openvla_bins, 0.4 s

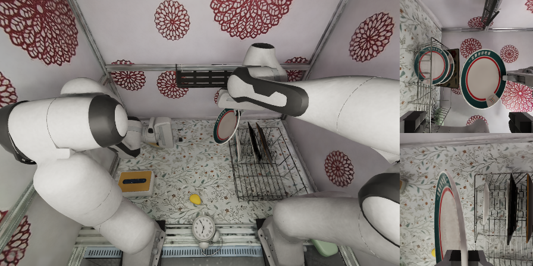R 167 -86 725, -10 65 76, 100 6 8, 4. L -98 7 816, 100 2 3, 4 -65 -76, 78. Camera 897, -1 -64 -76

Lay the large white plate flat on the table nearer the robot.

115 129 132 128 105 148 0 141 126 134 128 152 108 255
